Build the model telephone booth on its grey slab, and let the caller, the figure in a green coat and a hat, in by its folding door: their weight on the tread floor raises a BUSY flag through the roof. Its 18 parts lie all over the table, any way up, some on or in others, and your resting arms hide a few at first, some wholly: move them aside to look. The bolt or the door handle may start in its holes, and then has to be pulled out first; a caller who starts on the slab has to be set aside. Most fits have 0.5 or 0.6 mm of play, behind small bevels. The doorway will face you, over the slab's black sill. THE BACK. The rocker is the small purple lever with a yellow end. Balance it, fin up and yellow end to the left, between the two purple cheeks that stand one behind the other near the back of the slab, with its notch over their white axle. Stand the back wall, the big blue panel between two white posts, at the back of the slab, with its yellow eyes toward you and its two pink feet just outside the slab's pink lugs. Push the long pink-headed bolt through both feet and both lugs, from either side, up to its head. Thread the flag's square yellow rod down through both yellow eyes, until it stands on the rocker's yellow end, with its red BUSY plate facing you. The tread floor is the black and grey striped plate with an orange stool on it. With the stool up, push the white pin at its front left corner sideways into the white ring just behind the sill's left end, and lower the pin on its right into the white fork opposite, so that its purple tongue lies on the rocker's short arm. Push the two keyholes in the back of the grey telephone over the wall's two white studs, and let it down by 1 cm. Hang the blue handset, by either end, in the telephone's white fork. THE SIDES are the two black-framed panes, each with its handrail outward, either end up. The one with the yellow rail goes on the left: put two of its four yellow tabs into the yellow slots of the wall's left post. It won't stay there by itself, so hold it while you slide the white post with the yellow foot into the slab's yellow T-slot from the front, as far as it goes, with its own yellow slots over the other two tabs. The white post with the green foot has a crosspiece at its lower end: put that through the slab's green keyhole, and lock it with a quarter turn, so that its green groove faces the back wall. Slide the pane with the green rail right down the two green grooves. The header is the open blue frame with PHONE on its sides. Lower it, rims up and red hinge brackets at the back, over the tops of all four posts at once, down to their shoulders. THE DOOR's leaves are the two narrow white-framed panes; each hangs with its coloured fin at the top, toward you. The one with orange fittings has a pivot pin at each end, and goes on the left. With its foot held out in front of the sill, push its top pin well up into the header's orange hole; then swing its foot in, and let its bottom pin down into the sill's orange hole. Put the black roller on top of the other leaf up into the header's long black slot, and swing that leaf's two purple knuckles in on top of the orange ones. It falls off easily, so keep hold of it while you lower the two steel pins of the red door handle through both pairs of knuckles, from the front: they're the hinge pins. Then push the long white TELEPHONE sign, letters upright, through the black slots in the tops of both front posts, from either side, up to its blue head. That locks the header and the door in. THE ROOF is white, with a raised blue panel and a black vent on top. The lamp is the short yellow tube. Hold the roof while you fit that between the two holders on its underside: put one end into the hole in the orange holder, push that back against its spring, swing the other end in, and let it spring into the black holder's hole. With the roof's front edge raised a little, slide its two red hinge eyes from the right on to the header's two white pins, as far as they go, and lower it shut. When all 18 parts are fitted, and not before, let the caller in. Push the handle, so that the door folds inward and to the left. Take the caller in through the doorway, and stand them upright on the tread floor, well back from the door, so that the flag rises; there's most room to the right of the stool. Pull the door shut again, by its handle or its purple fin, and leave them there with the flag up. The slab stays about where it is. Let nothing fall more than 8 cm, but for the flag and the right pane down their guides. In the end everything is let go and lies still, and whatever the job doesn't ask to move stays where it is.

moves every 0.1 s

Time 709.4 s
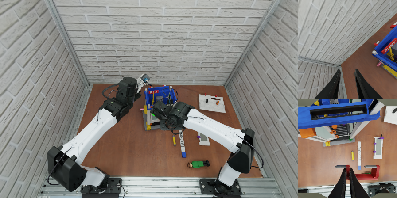C551 R534674349508592540600492499005 L482637388502537593567569471032

R525490515509509500496 L527502489498502494500
R520491515509509501496 L522497486499502491500
R517493514509508502496 L519487483501501488500
R519496513508509501496 L517472480504500483500
R521498511506509500496 L515458477506500478500
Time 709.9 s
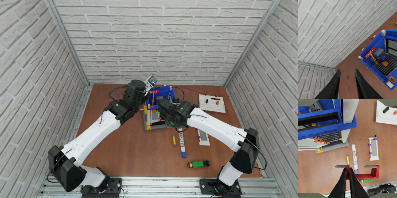C551 R541677354514590541599490490005 L492636382511537592572561467032

R515494507506507500496 L505461483506499482500
R509489504506505501496 L503457483508499481500
R505486502506503502496 L504458482508500480500
R505486502506502502496 L507461483507501481500
R505486501506502501496 L507455481509502479500
